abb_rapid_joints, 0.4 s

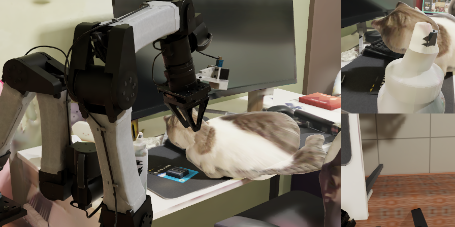R joints 12 77 85 -85 7 26, 247 -195 237, 23 -7 -97, -25 -97 1, 29. L joints -73 122 31 89 -82 -3, 253 -20 98, 99 15 -1, 15 -99 0, 41. Camera -550 -797 578, 73 61 -30, 64 -77 0
T_ROB_R: MoveAbsJ [12.4,77.5,84.9,-85.4,6.7,25.8], vmax, fine, tool0;
T_ROB_R: g_MoveTo 29.3;
T_ROB_L: MoveAbsJ [-72.8,122.0,30.6,88.6,-81.7,-3.1], vmax, fine, tool0;
T_ROB_L: g_MoveTo 40.6;

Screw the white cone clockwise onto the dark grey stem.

T_ROB_R: g_MoveTo 29.5;
T_ROB_L: MoveAbsJ [-73.1,123.6,30.7,85.2,-82.7,-6.7], vmax, fine, tool0;
T_ROB_L: g_MoveTo 28.5;
